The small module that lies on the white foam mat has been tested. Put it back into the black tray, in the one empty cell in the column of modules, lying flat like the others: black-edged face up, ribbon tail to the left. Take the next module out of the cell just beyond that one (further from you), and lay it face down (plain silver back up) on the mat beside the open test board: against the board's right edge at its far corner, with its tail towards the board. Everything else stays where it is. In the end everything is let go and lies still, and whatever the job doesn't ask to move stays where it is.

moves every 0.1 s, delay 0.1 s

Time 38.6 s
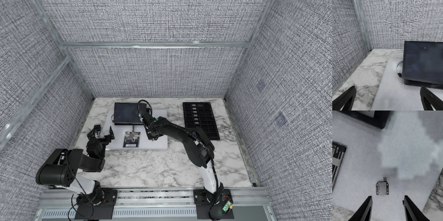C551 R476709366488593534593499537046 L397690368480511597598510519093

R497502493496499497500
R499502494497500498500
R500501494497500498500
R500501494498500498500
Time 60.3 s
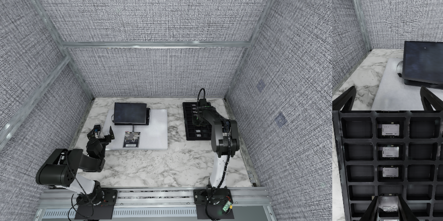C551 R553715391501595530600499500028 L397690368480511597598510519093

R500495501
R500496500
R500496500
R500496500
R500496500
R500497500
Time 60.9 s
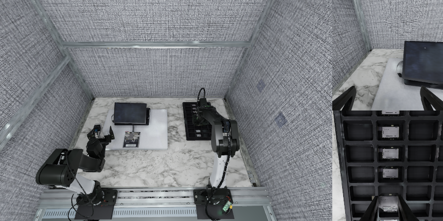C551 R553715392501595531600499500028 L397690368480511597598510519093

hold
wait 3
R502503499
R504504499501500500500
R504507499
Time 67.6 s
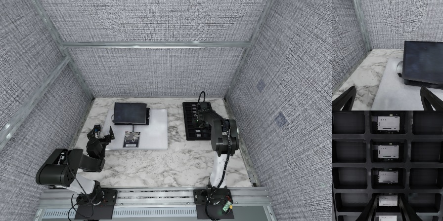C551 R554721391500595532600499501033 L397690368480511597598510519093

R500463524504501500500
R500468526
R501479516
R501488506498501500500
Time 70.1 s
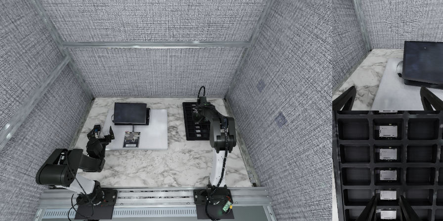C551 R554717400500594535600500501033 L397690368480511597598510519093

hold
hold
hold
hold
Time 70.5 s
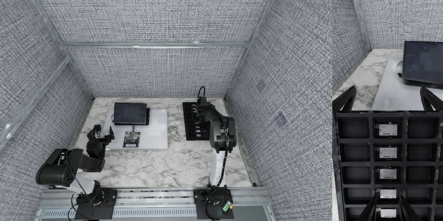C551 R554717400500594534600500501033 L397690368480511597598510519093

hold
hold
hold
hold
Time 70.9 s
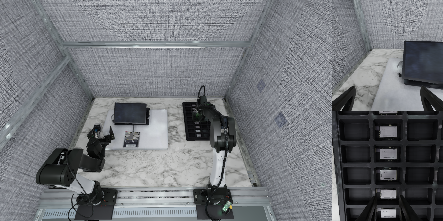C551 R554717400500594535600500501033 L397690368480511597598510519093

hold
R500505500
R500507500498500500500
R500510500
R500513499497500500500
R500518497496500500500
R500521496495500500500
R500523495494500500500
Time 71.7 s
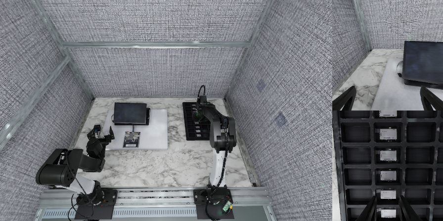C551 R554716401500594535600500501033 L397690368480511597598510519093

R501525495494500499500
R500524495495500499500
R500522496496500500500
R500520496496500500500
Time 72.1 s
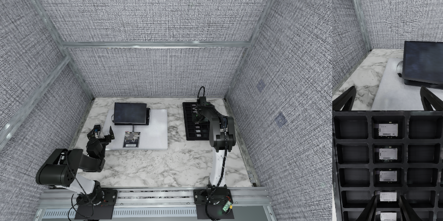C551 R554719400500594533600500501033 L397690368480511597598510519093

R500519496496500500500
R500519496496500500500
R500518497496500500500
R500518497497500500500
R500515497
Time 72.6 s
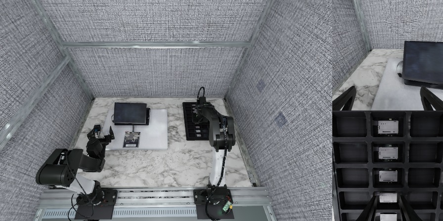C551 R554721400500595531600499501033 L397690368480511597598510519093

R500508499
R500504499
R500504499
R500504499
R500503499
R500503499
R500503499
R500503499
R500503499
R500503499
R500503499
R500504499500500500495
R500503499500500500495
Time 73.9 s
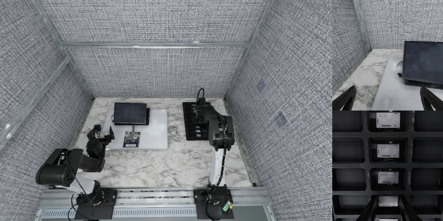C551 R554723400501595530600499500033 L397690368480511597598510519093

R500503499500500500492
R500504498499500500492
R500503497499500500492
R500503497498500500495
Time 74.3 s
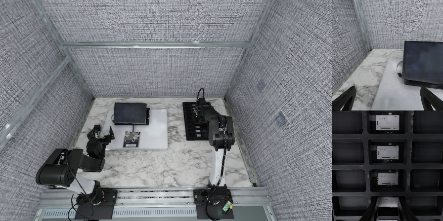C551 R554723400501595531600499500028 L397690368480511597598510519093

R500503497498500500495
R500497498500500500506 L507497498498503496500
R500491499 L513495496496505493500
R500484501503500500500 L523490493493510487495
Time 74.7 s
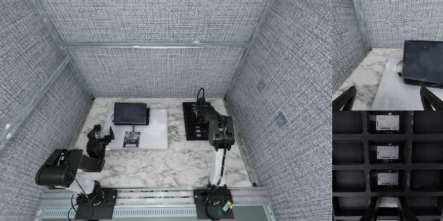C551 R554723400501595531600499500028 L397691368480512597598510519093

R500477502504500500500 L531490491490513483495
R500470504506500500500 L535496490485516481493
R500462505508500500500 L538505489481517480500
R500454506509500500500 L539512488478518479494
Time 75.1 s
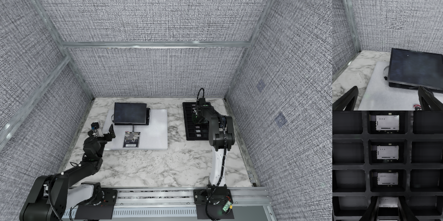C551 R554723400501595532600499500028 L406680366494514599600495507086

R500447508511500500500 L540513486478518479500
R497439505511499501500 L540508485479518478495
R494435500510498502500 L540502484481517478500
R485437489512493506500 L540497484483517478494
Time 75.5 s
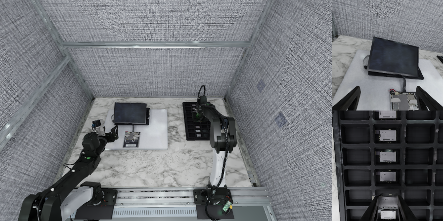C551 R554715401500593537600499500028 L416680363514529595597475493080

R477441480515488509500 L540494484484517478500
R479454481512489508500 L529496487488513484500
R476457484515486509500 L529493487488513484500
R472457487518484511500 L531490486489514483500
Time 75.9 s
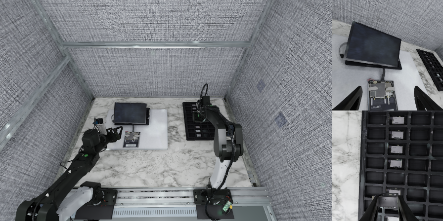C551 R550704395491589544600506507028 L425679360532537587589456485075

R475463487515486509500 L527488489492512486500
R472456488518485510500 L529486488492513485495
R470451489521484511500 L531486487490514483495
R474458488518486509500 L527487489492512486495
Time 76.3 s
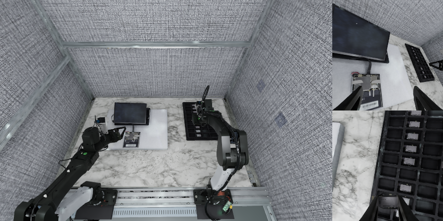C551 R545700388478583551597515518028 L432676357546538580580443481072

R471455487519484510500 L529486488491513485494
R467453486521483512500 L531487487490514483495
R471460487518485510500 L526489489491511486500
R468456484519483511500 L528486488491512485500
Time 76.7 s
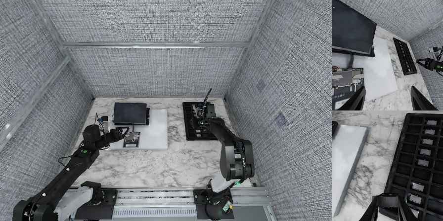C551 R539695382464574557593521530028 L440673355560536571569431478065

R466453484521482512500 L531484487490514483500
R471458485518484509500 L526485490492512486500
R469456482519483510500 L527483489492513484495
R466453481521482512500 L530480488492513483495
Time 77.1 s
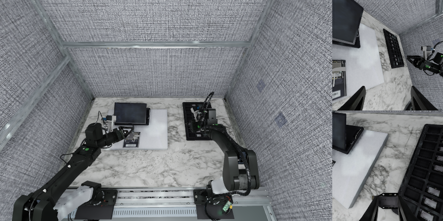C551 R532689376451564559586526543028 L447672352571534561557420479064

R471460482518485510500 L526479490495512485495
R469457480519484511500 L527477490494513484494
R468453478521483512500 L529475490494513482495
R473459480518485510500 L525477491495512485500
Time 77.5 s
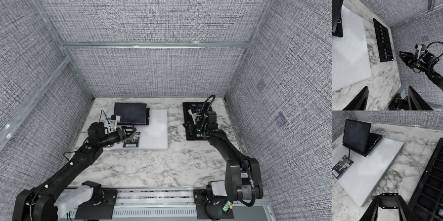C551 R525684371438551560578528556028 L454669350581529551543412482056

R471456478519484511500 L527476490495513484500
R469454477520483513500 L528474489494513482500
R473460478517486511500 L524477490496511485500
R472457476518485512500 L525476489495512484495
